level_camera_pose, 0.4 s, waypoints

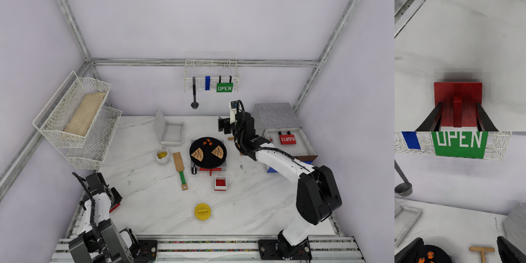R 159 627 623, -15 30 94, 98 -6 18, 91. L -381 858 304, -24 94 24, 71 0 71, 37. Camera 890, 1 76 65, 100 -1 0
R540657406485530594598494518091 L405715326476594524571500571037

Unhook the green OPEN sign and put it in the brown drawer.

R539640415496499600600496504092 L405714326476594524571500571036
